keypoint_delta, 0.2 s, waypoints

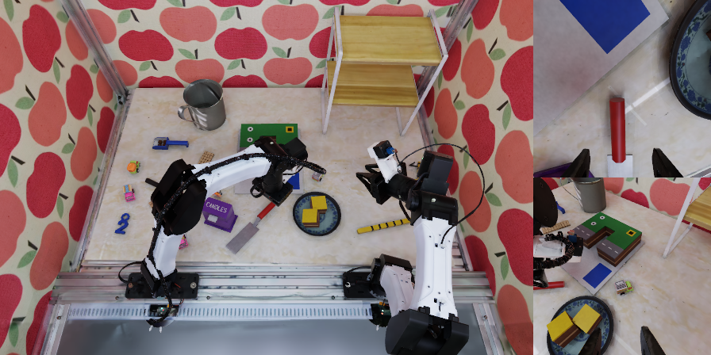R 246 738 422, -54 51 67, 78 1 63, 32. L 7 889 425, 3 100 2, 76 -1 -65, 52. Camera 968, -1 87 48, 100 1 0

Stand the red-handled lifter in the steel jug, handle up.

R510506507514493523529490518 L495503501489501498496499492
